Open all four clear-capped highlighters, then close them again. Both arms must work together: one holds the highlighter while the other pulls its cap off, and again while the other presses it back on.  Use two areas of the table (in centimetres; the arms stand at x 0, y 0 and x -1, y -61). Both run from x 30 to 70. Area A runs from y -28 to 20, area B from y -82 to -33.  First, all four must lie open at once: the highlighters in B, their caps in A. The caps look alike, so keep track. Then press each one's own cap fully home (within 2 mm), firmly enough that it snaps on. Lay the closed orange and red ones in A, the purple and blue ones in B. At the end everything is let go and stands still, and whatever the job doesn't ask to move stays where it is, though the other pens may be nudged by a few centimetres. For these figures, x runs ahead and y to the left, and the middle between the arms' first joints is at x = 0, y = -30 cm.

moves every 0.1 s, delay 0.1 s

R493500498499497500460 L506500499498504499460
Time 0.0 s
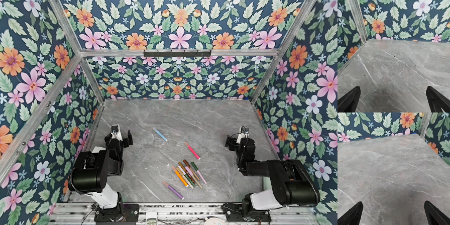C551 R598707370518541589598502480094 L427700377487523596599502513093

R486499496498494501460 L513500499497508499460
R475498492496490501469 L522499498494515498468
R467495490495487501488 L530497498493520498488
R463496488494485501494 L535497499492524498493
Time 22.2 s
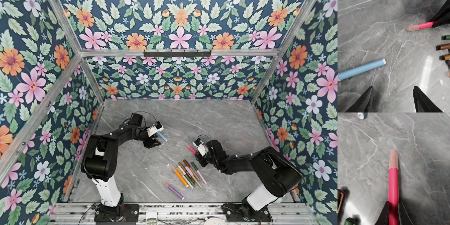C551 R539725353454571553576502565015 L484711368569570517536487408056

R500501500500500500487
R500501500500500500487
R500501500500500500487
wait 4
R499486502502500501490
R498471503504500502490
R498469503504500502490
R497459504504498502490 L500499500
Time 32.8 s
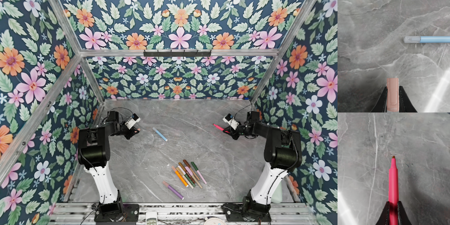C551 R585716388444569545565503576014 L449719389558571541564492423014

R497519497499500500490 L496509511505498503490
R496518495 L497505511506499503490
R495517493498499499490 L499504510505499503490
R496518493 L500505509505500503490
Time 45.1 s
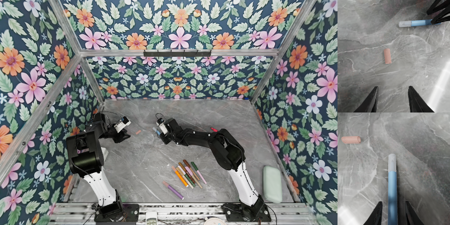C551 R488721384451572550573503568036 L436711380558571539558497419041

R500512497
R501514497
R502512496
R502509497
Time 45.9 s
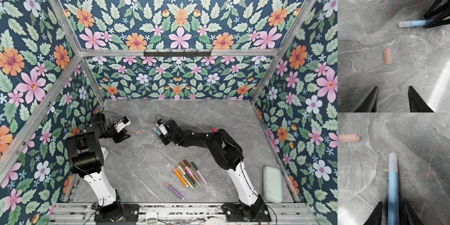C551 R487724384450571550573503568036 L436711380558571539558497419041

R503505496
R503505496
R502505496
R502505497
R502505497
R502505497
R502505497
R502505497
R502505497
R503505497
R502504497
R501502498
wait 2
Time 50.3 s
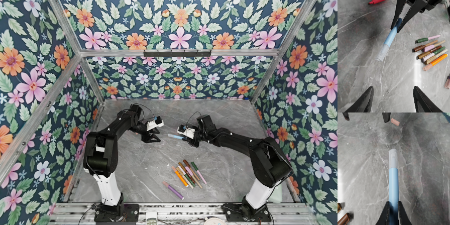C551 R519703366432568528523484596014 L487697364576565497511482402055

R517490474504482502490 L529517484489506501500
R511495475504483502490 L528520484489505502500
R508497475502485501490 L524521488490503503500
R503499481501489501490 L522524489492502503500
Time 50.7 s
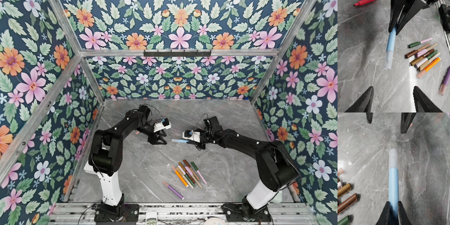C551 R525704361429567521508479597014 L496698360575565487503477403055

R499498487501493501490 L516526493494501504500
R496500489500495501490 L513529495495500505500
R496500491499497502490 L511532494494500505500
R495500493499497502490 L508533493494499506500
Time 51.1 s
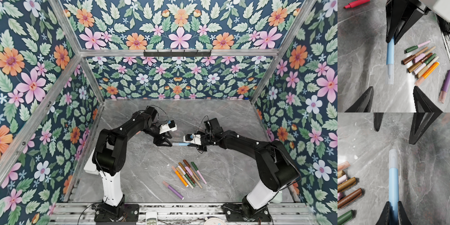C551 R525706358429568518502477597014 L503699358575564484500477403055

R495501493 L504532493494499507500
R496503494498498501490 L502532494495499507500
R496504493 L501531494495499507500
R497506493498499500490 L501532494495499507500
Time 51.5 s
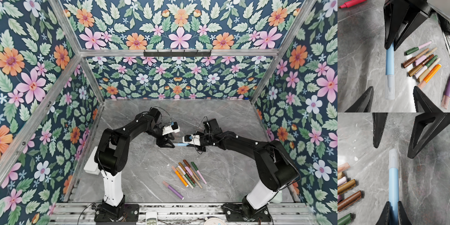C551 R524706358428567518501475597014 L506701357575565484499477403055

R498506494 L501532493495499508500
R499504495 L500531494495499507500
R500503496 L498529494494498507500
R501501497 L496527495494498507500
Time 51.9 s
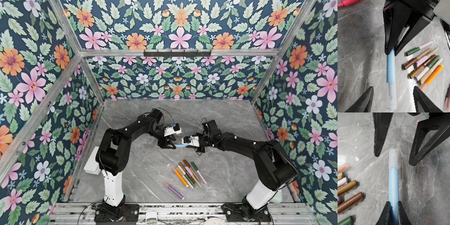C551 R523708357428567518500474597014 L508703357574565484499477403055

R501501496497500499490 L495526495494498506500
R501501496497500499490 L495526495494499506500
R501501496497500499490 L495525495494499506500
R501501496497500499490 L495525494494499506500
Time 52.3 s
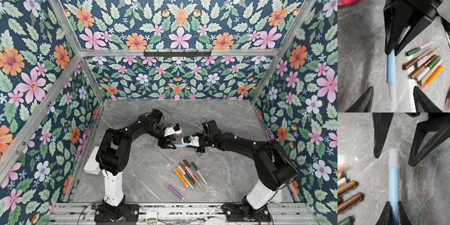C551 R523708357428567518500474597014 L508704357574566484499477403056

R501501496497500500490 L495524495494499506500
R501501496496500500490 L495523495495499506500
R501501495496500500490 L495523494495499506500
R501500495497500500490 L495524495495499506500
R501500496497500500490 L495523495495499506500
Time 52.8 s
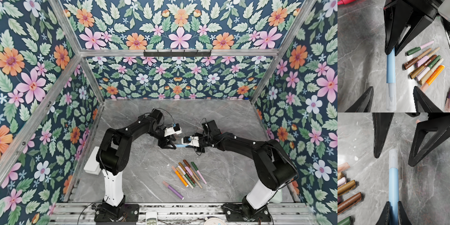C551 R523708357428568518500474597014 L508704357574566484499477403056

R501500496497500500490 L495523494495499506500
R501500496497500500490 L495523495495499506500
R501500496497500500490 L495523495495499506500
R501500496497500500490 L495523495495499506500
R501500496497500500490 L495523495495499506500
R501499496 L495523494495499506500
R500499497 L495521495495499505500
R500498498 L497515495496499504500
R499498499 L498509497498499503500
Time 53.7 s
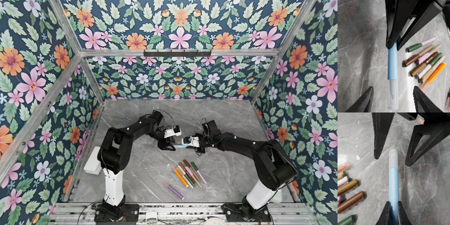C551 R523709357429568517500476597014 L507708356572567482500474403056

R499497499 L498507498498499502500
R499497499 L498507498
R499497499 L499507498
R499497499 L499506498
R499497499 L499506498
R500498500 L499508497498499502482
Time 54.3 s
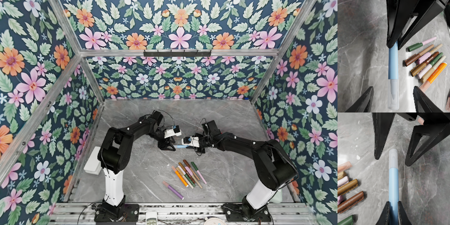C551 R523709356429569517500476597014 L507708356571568482501474403056

L500509497498499502482
L500509497498499502490
L500508497
L499508498
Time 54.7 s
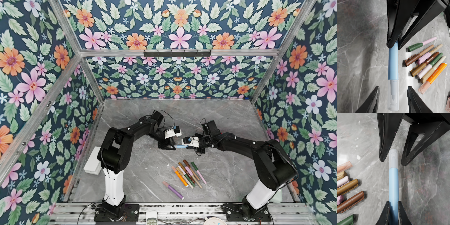C551 R523709356429569517500476597014 L507709356571568482501474404039

L499508498
L499507498
L499507497
L499507497
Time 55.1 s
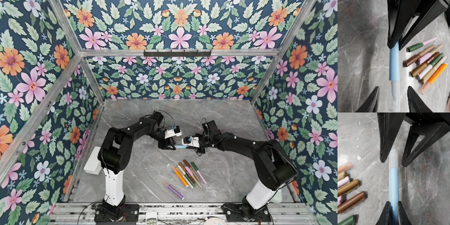C551 R523709356429568516500477597014 L507709356571568483501474404039

L499507497
L499507497
L498507497
L499506498
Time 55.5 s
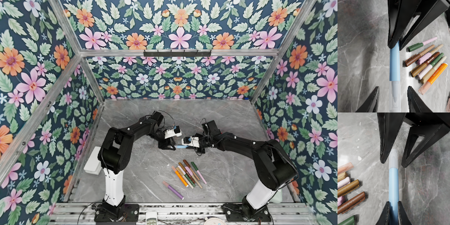C551 R523709356429568516500477597014 L507709356571568482502473404039

L499505499
L499505499
L499505499
L499505499
L499505499
L499504499
L499503499
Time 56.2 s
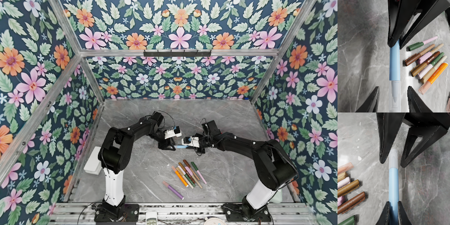C551 R523709356429568516500477597014 L507710356571568482502473404039

L500502499
hold
hold
L500501499500500500462
L500501499500500500462
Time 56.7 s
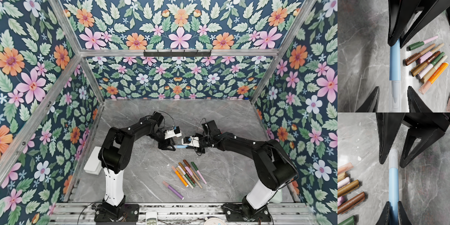C551 R523708356429568516500477597014 L507710355570569482502473404028

L500501499500500500484
L499500500500500500487
L499500500500500500486
L499500501500500500487
R504501500501500499490 L494502500500500501490
R509503501500501498490 L490503500499499502490
R515504500 L485504500499499503490
R520506500499502496490 L481505498498499504490
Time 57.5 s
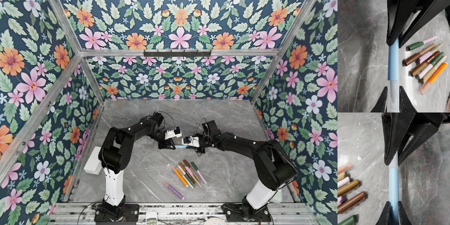C551 R523709356429568516500477597014 L507710355571568482502472404014

R525508500499503495490 L475507498498499505490
R530510500498504494490 L470509498498498507490
R535512500498505492490 L465510498498498508490
R540514500498505491490 L459512498497497510490
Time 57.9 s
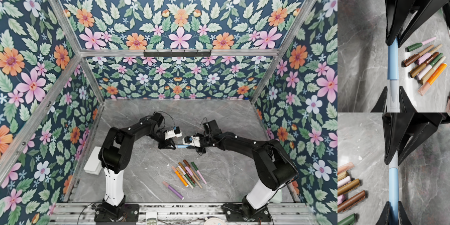C551 R526709356428568515500479598014 L506711355571568482502472404014

R535512499500505491490 L462509495496498509490
R528512494499502492490 L474503493498500506490
R527512496497505494490 L476499501501497503490
R530512501495508496490 L474496510503492501490
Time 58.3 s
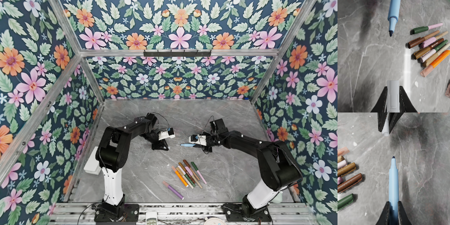C551 R534709359432571518504479598014 L496715355566573481507469405014

R536509509493514498490 L468492521506486499490
R539507513491516500490 L465486530510483498490
R529507508492513501490 L474483527511486497490
R527504510492514503490 L475481531512485497490
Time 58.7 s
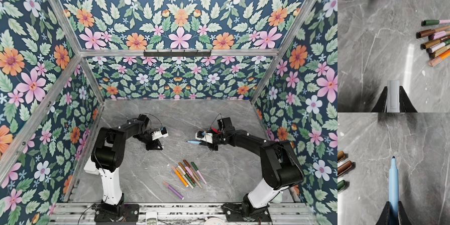C551 R545710364435572525518483597014 L487717359567574490520470407014

R527503513491515504490 L473483533512484498490
R521503511492513504490 L477484527510486498490
R526503515492515505490 L473483531511484499490
R527506515490516506490 L471482533512483499490
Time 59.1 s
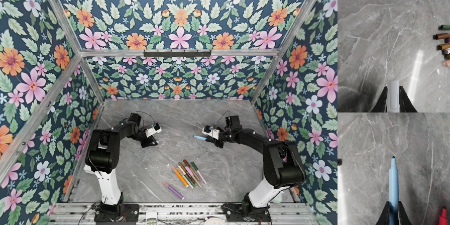C551 R554709369437571531532487594014 L479716366568573505533476409014

R521507512491513505490 L476483529511486499490
R525507515492515506490 L471483532512484500490
R527507516492516507490 L469483535513483500490
R521507513493513506490 L474483530512486500490
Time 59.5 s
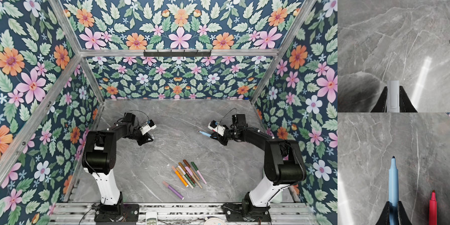C551 R562708374438569537546495588014 L472716373566572519546481413014

R524513517494515506490 L471487534514484502490
R522517517495514506490 L472491534514484503490
R517518515495512505490 L476492530513486503490
R511523511496509502490 L482497526511490503490
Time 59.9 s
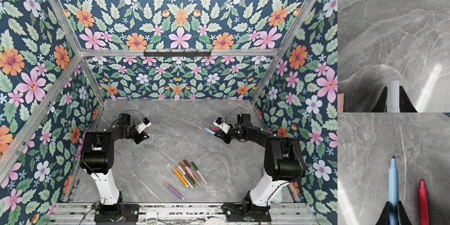C551 R570711378440568542559502581014 L465717379561572533558487420014

R503523507498505500490 L489503521510494503490
R501525505499503499490 L493509516508496503490
R500527501498502498490 L494513512506496503490
R500527498498502497490 L495510511505497503490
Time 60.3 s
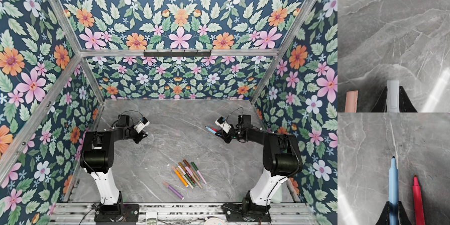C551 R572715382441567545563504577014 L462720383557571540563493423014

R500526495497502497490 L496504512505498503490
R500526494497502496490 L497502512505498502490
R501526494496502496490 L498502510505499502490
R501527494496502496490 L500503509505499502490
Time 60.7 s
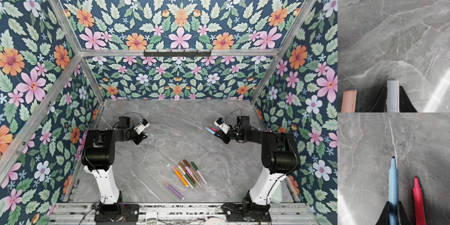C551 R571717383441567546563502577014 L461724384555572542565494424014

R501527493496502496490 L501504507504500502490
R501525492496502496490 L500502507504500501490
R501522492496502497490 L499499507504499501490
R502519493496502497490 L499499506503499501490
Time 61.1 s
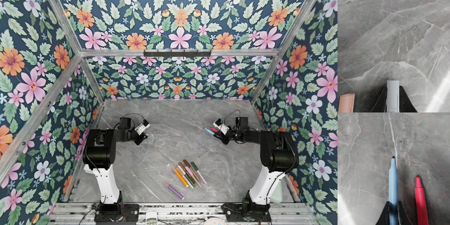C551 R571720383442567546563502577014 L462726385554572543565496424014

R502519492496502497490 L499499505
R502519492496502497490 L499499505
R502519492496502497490 L499499504
R502519491495502497490 L498499504
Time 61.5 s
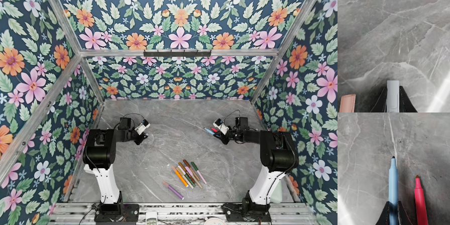C551 R571720383442567546563501577014 L462726385554572543565497424014

R502519491495501497490 L498499504
R502519491495501497490 L498499504
R502519491495501497490 L499499504
R502519491495501497490 L499499504
R502518491495501497490 L499499504
R501516491496501498490 L499499504
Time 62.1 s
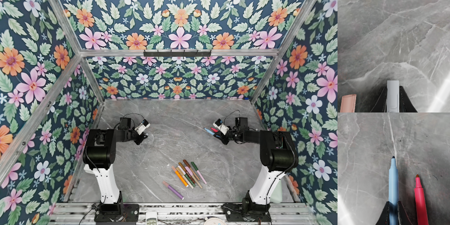C551 R571721383443568546564502577014 L462726385554572543565497424014

R501511493497501498490 L499499503
R501507496 L499499503
R501505498 L499499503
R500505497 L499499503
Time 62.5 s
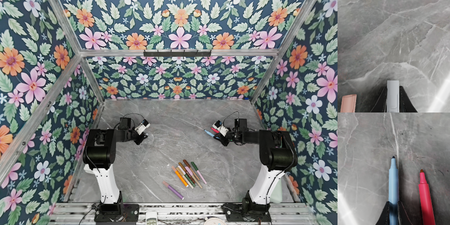C551 R571724381444570545564503577014 L462726385554572544565497424014

R500505497 L499499503
R500504497 L499499503
R500504497 L499499502
R500505497 L500499502
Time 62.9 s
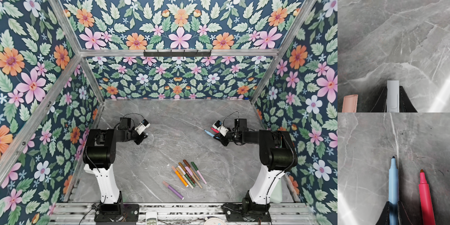C551 R571724381444570545564503577014 L462726386553572544565498424014

R500505497
R500504497
R501504497
R501504497
R500504498
R501504497499500499529 L500499500501500500528
R501504497499500499529 L500499500501500500528
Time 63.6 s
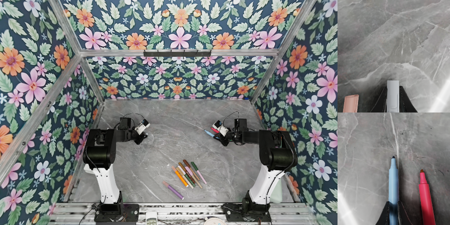C551 R571724381444570545564503577017 L462726386553572545566498425017

R501504497499500499523 L500499500500500500523
R500504498
R501504498
R501504498
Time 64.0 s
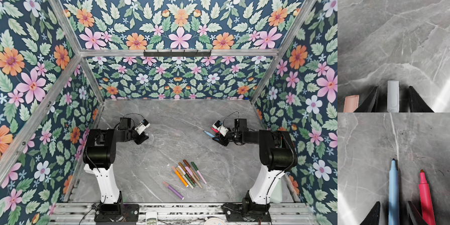C551 R571724381444570544564503577042 L462726386553572545566499425041

R501487499501501499500 L500487502502500500500
R501469501504501499500 L500475504505500500500
R499456498503501499500 L500471503504500500500
R497445497503500499500 L500468503504500500500
R489454487 L500469503502501500500
R481467476498500500500 L500473503
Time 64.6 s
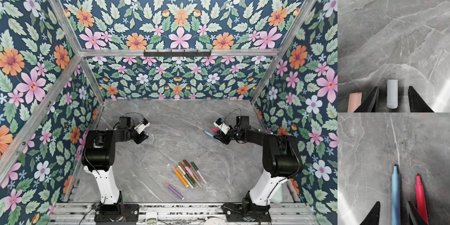C551 R570714380444569546564500577042 L462723385553572545566499425041

R476485465496501500500 L501474502501501499500
R474498459494502500500 L501474501501501499500
R484502469495503500500 L501475502
R485499474497503500500 L504471503503502499500
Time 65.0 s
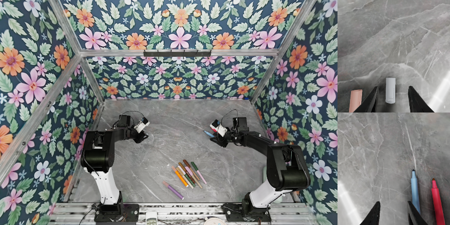C551 R562709370443570542561503579042 L461721385553573543566497425041

R483495475500504500500 L505468501503502499500
R485494479501503500500 L506469502504502499500
R482492478502503500500 L508468501504503498500
R482491480503504500500 L510469500504504498500
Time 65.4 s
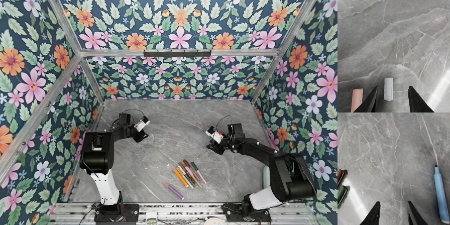C551 R555710360443572539561506579042 L462717384553574542565496424041

R487493483502504500500 L508472500503504498500
R484492480502503500500 L511471498503505497500
R483493480502504500500 L513470497504506496500
R486494482502504500500 L512472497504505496500
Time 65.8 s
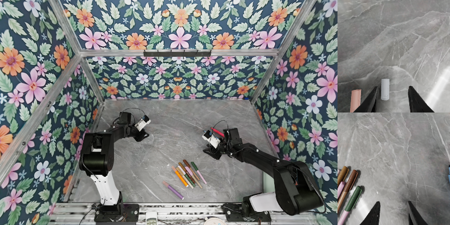C551 R549709352443573538561506579042 L464715383554574540564495423041

R483494480503504501500 L514471497504506496500
R483494480503505501500 L515471496504507496500
R486494484503505501500 L514473497504506496500
R484493484503505501500 L515473496504507496500
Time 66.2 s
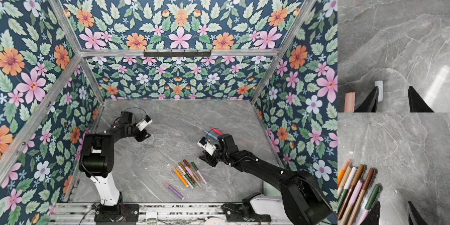C551 R542710343443574537560506580042 L467713381556574537561493421041

R483492483503506501500 L516472495504507496500
R486494485503505501500 L514473497505507496500
R484493483503506502500 L516473496505507496500
R483494482502507502500 L516473495505508495500
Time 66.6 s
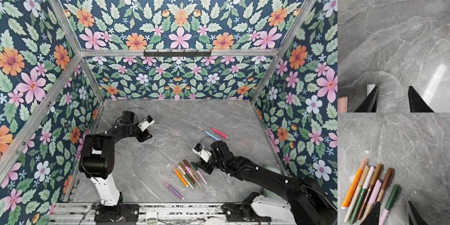C551 R536709335443574536559506581042 L470712379559573534558491419041

R485494485502506502500 L514474496505507496500
R484493485503506502500 L515474496504507495500
R483493484503507502500 L517474495504507495500
R486494486503506502500 L515475496504507495500
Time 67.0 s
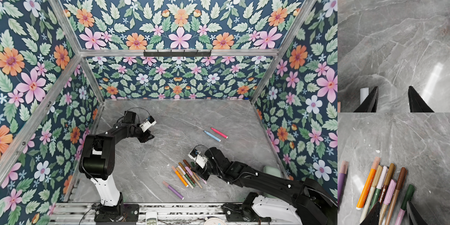C551 R530709326444575536559506581042 L473711377561573531555489417041

R485493484503507503500 L516475495504507496500
R484493484503508503500 L517476494504508496500
R485493486503507503500 L515476496505507496500
R483493486502507503500 L516479495505507496500
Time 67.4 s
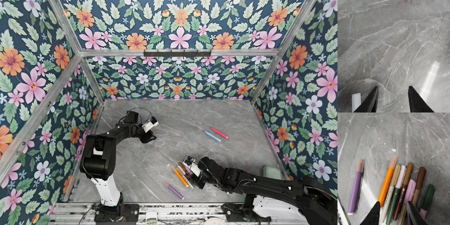C551 R523709317444575534557506582042 L477710375563573527551488415041

R481493485502508503500 L515481495505507496500
R483492489502507503500 L513481495505506496500
R478488487503507504500 L512487496504506497500
R476486489503508505500 L510491497504505498500
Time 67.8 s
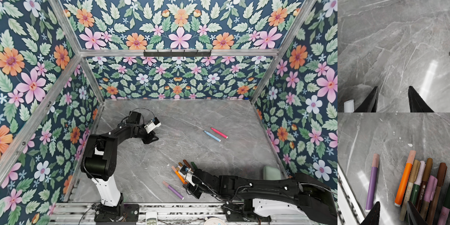C551 R519711308445577533557505582042 L480710374565572525548488413041

R477487489503507505500 L509492497504504498500
R480493492504507505500 L508496498504504498500
R483495496505508505500 L506499498504503499500
R482496496505507505500 L504501498503503499500
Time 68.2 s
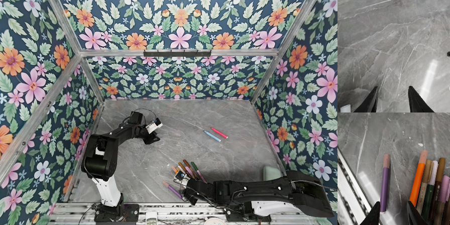C551 R514713302447577534558504581042 L482710373565572525546488412041

R481492499505506507500 L503502499503502499500
R482488503505506508500 L503501500503502500500
R484488505505506509500 L502502499502502500500
R486490506505505508500 L502502499
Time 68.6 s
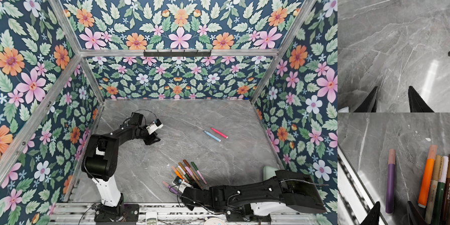C551 R512716298448578536559502581042 L483711373566571525545490411041

R487492507505505508500 L501504499
R490495507505504507500 L501505499
R492498506505504506500 L501505499
R494498506504504505500 L501503499
